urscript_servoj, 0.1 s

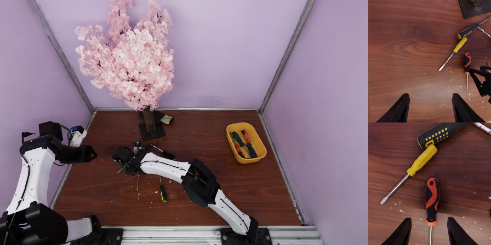R joints 64 137 119 -47 17 56, 287 176 60, 42 21 -88, 11 -98 -18, 46. L joints 22 75 70 -66 17 18, 274 363 191, 42 -16 -89, -1 -98 18, 55. Camera -125 -54 860, 66 0 -75, 0 -100 0
servoj([1.1176, 2.3895, 2.0706, -0.8252, 0.2881, 0.9844]) # right
rq_move(122) # right
servoj([0.3876, 1.3018, 1.2263, -1.1534, 0.2974, 0.3076]) # left
rq_move(95) # left

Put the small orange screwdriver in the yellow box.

servoj([1.0903, 2.5182, 2.2129, -0.8813, 0.2584, 0.9384]) # right
rq_move(120) # right
rq_move(93) # left
